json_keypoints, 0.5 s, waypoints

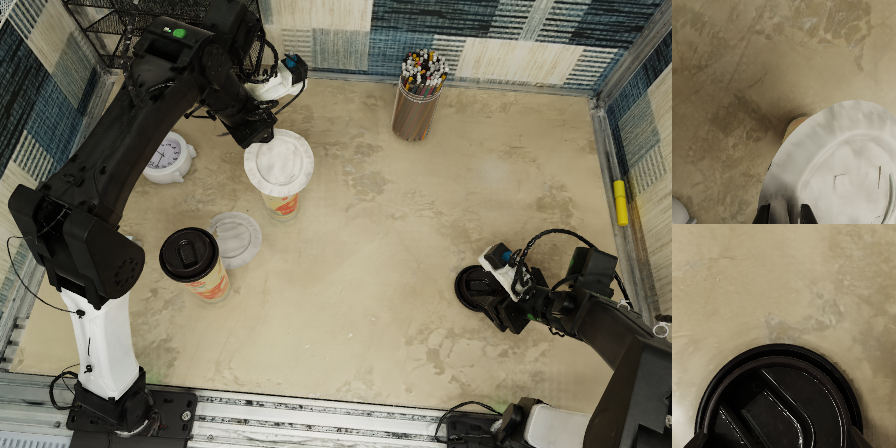R 253 -284 25, 42 51 -75, 76 -65 -1, 65. L 426 127 217, 23 -25 -94, -77 -64 -1, 15. Camera -19 -21 834, 43 3 -90, 8 -100 1
{"right": {"points": [202.1, -345.2, 115.1, 220.2, -256.4, 25.7, 285.0, -311.5, 24.5]}, "left": {"points": [397.9, 157.4, 329.2, 412.0, 115.5, 216.3, 439.1, 138.3, 216.8]}}

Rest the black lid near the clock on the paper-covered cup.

{"right": {"points": [201.9, -345.1, 115.0, 225.7, -261.1, 25.5, 279.3, -306.7, 24.6]}, "left": {"points": [408.4, 165.3, 309.9, 426.1, 128.0, 196.7, 441.9, 141.2, 196.8]}}
